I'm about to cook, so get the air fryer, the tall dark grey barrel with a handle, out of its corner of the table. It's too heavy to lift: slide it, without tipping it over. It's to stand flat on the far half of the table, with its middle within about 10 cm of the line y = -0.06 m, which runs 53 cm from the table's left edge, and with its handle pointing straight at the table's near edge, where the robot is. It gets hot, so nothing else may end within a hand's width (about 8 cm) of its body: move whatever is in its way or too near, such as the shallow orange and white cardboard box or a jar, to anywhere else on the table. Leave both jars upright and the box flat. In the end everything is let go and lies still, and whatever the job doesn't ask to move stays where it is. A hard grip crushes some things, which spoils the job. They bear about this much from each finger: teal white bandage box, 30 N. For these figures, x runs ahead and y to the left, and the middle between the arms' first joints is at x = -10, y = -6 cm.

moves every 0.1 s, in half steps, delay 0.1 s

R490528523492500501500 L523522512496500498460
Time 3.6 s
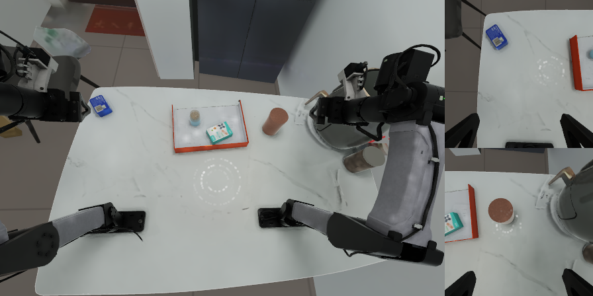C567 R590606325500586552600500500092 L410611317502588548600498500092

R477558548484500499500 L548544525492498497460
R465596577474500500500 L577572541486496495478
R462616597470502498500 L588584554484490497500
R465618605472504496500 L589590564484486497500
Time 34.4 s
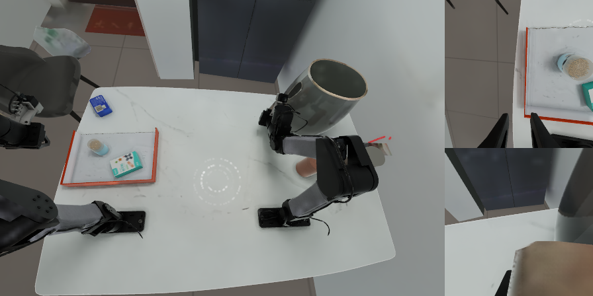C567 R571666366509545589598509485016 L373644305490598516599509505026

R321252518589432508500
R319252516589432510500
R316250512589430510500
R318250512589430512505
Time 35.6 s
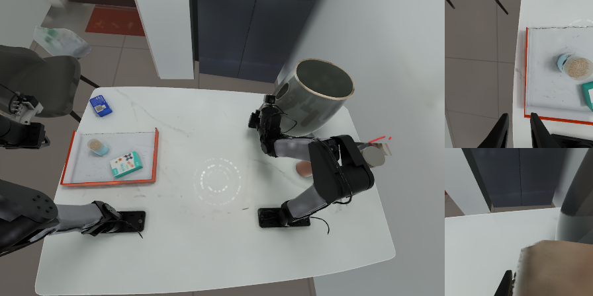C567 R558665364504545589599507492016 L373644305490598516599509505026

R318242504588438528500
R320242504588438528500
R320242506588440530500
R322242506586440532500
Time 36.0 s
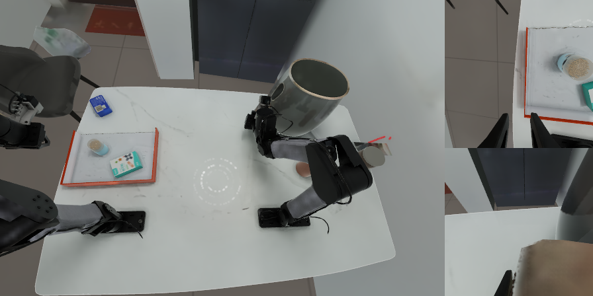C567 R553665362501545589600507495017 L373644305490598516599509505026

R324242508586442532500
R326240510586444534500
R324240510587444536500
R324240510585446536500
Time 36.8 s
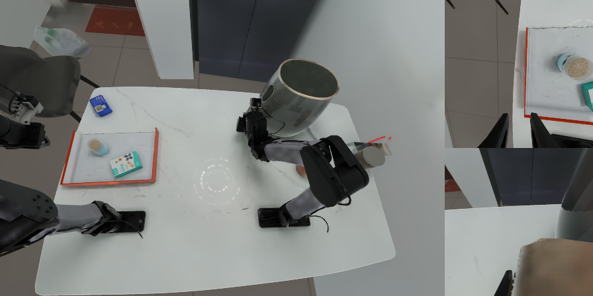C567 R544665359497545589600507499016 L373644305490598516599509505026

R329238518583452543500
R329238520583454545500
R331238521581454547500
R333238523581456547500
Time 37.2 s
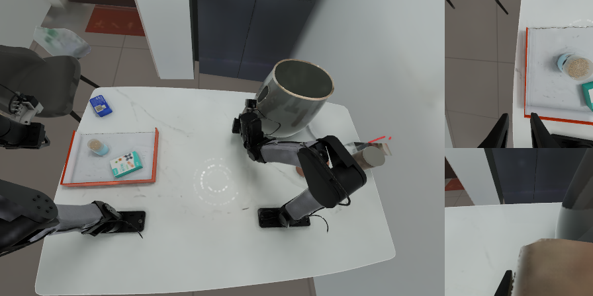C567 R539665357496545589600507501016 L373644305490598516599509505026

R331238521581456549500
R331238521581456549500
R329238520580456551500
R329238518580456551500
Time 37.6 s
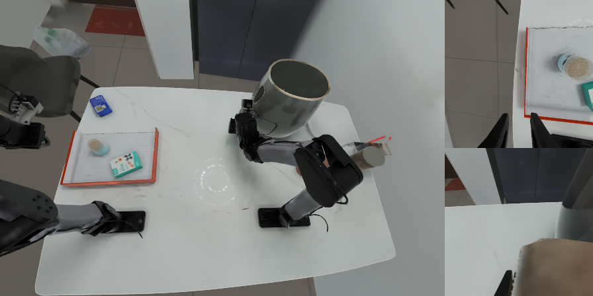C567 R536665357496545589600507501016 L373644305490598516599509505026

R327238518578456553500
R327238518578456553500
R327238516578458555500
R327238516576458555500
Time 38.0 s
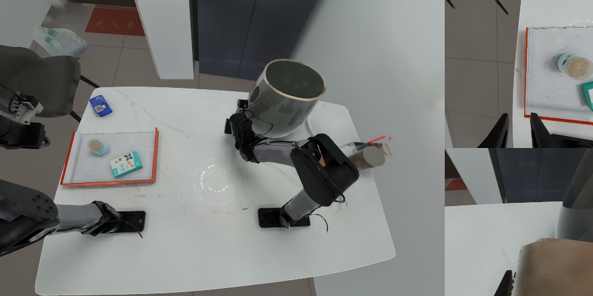C567 R531665357496545589600507501016 L373644305490598516599509505026

R325238514576458555500
R325238514574458557500
R326238512574458557500
R326238512574460559500
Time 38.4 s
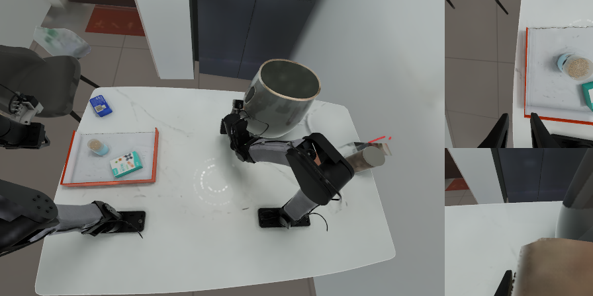C567 R527665356496545589600507501016 L373644305490598516599509505026

R328240512572460559500
R326240510572460559500
R326240508570460561500
R326240508570460561500
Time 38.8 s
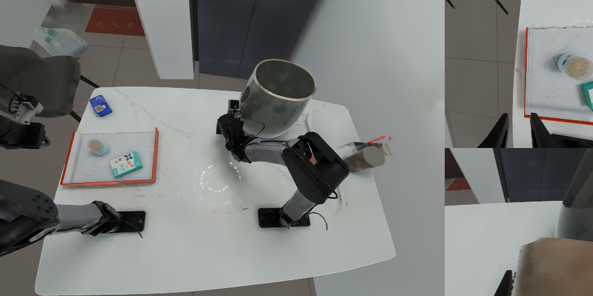C567 R523665356496544589600507501016 L373644305490598516599509505026

R326240508570460561500
R326240506568462564500
R326240506568462564500
R326240504566462564500
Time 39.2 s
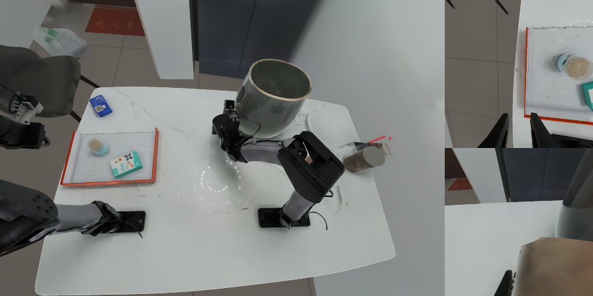C567 R519665355496544590600507501016 L373644305490598516599509505026

R326240502567462566500
R326242502567462566500
R328240502565464566500
R342268503558468560500
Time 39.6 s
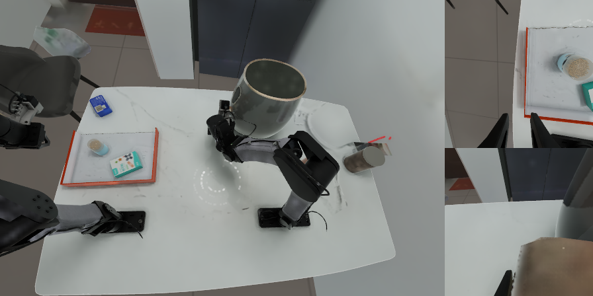C567 R514665355495544590600507502016 L373644305490598516599509505026

R356298504552470555500
R394350507539478541500
R428402507528484528500
R462452501515490515500
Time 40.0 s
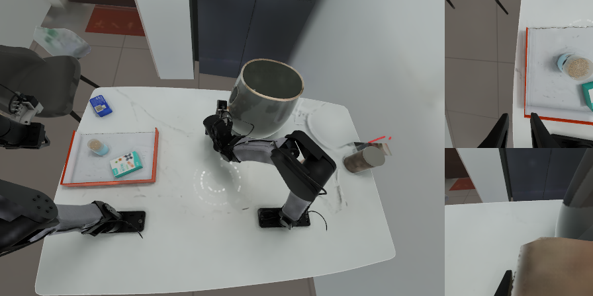C567 R513665354495544590600507502016 L373644305490598516599509505026

R496500494502496504500
R494498494502496504500
R492498495504496504500
R490496495504496504500
R492496495504496504500
R492496495504496504500
R492496495504496504500
R492496495502496504500
R492496495
R492498495
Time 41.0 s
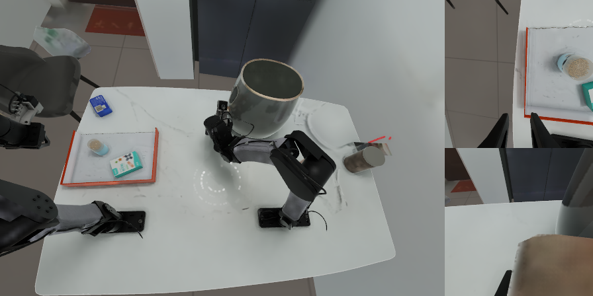C567 R513665354495543590600509502016 L373644305490598516599509505026

R492498495
R460462501509488513500
R430426507520482525500
R406396506526476532500
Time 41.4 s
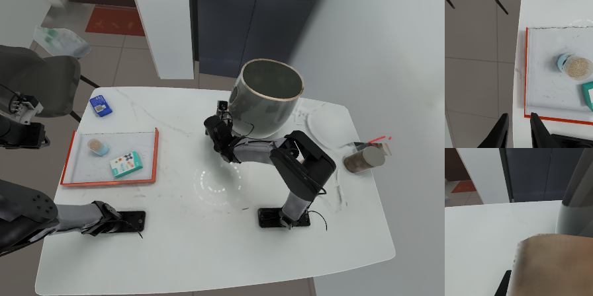C567 R513665354495543590600509502016 L373644305490598516599509505026

R384368506533470540500
R370344505537468544500
R354322502541464547500
R342310499545462549500
R329298495548458551500
R323298492546456551500
R319298490546454553500
R317298486544454553500
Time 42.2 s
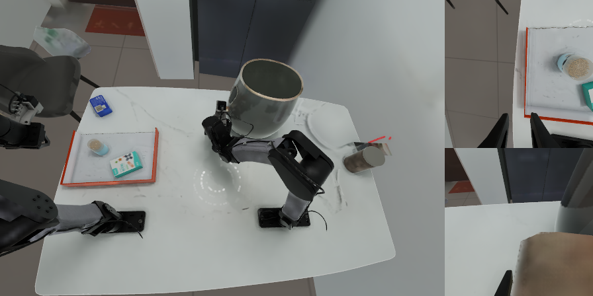C567 R512665354496542591600507501016 L373644305490598516599509505026

R317298486544454553500
R319298486544454555500
R321298488542456555500
R323298486542456555500
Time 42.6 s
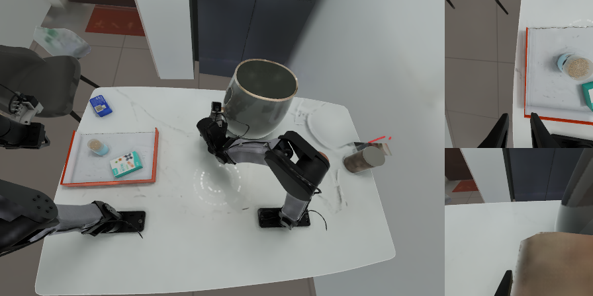C567 R507665353495542591600507503016 L373644305490598516599509505026

R321298486542458555500
R318298482542456557500
R318298482540458557500
R318298480540458557500
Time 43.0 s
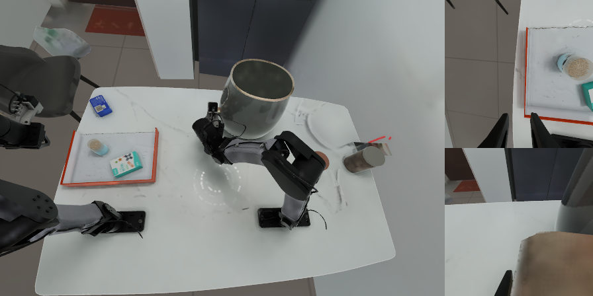C567 R504665352494542591600507503016 L373644305490598516599509505026

R318298480538458558500
R320298478538458558500
R320298478538458558500
R322298478536460560500
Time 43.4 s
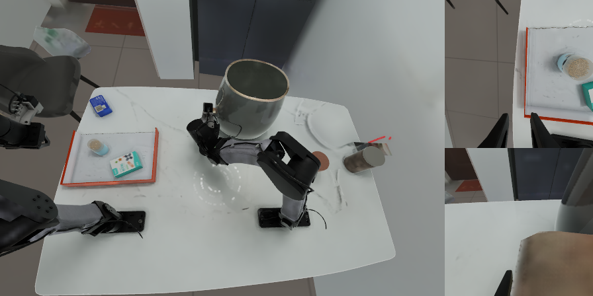C567 R500665351493542591600507504016 L373644305490598516599509505026

R322298478536460560500
R322298476536460560500
R322298476536460560500
R322298474534462560500
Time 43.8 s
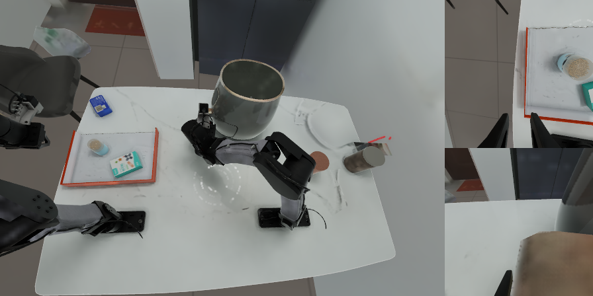C567 R496665351493542591600507504016 L373644305490598516599509505026

R322298472534462560500
R322298470534462560500
R324300470532462560500
R326300470532462560500
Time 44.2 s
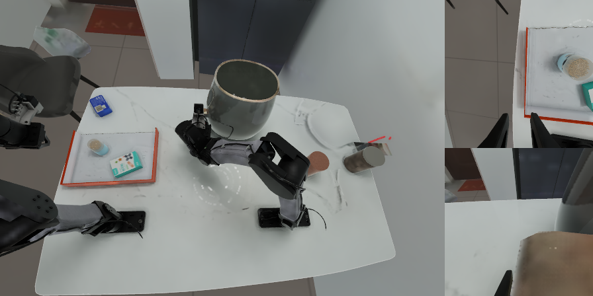C567 R491665350493542591600507505016 L373644305490598516599509505026

R328300472532464562500
R330300469532464562500
R327300468530464562500
R327300466530464562500
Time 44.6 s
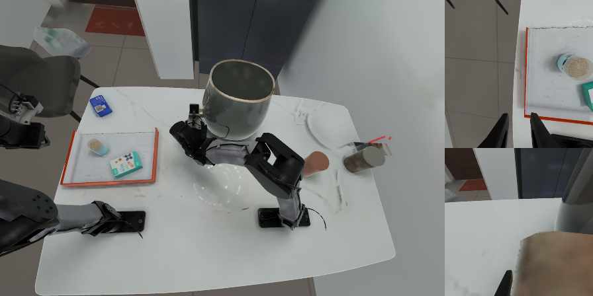C567 R488665349493542591600507505016 L373644305490598516599509505026

R325300464530464562500
R327300464530464562500
R327300464530464562500
R329300461528464562500
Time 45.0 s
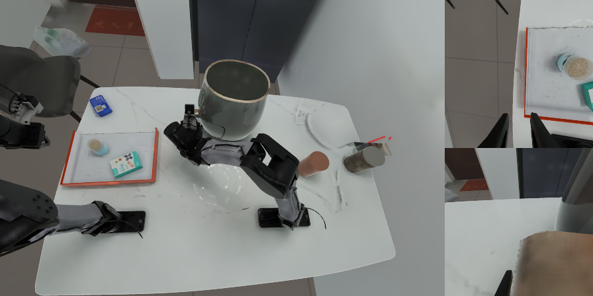C567 R483665349493542591600507505016 L373644305490598516599509505026

R329300461528464562500
R331300459528466562500
R331300459528466562500
R345322462524468557500
